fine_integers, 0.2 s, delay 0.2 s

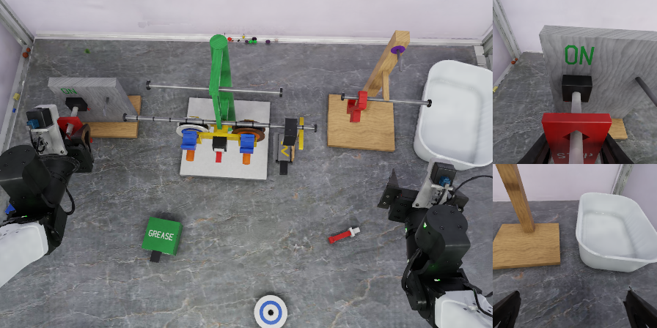R 371 -323 103, 90 -20 -39, -19 -98 7, 92. L 454 361 105, 92 2 -39, 4 -100 5, 44. Camera 142 2 817, 33 1 -94, 3 -100 0
37090,-32291,10275,24835,-1759,16268,9200,45441,36094,10466,25966,990,17278,4392

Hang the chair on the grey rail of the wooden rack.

37129,-23393,14965,25177,-1835,16925,5364,42621,36116,10112,25961,758,17208,6550
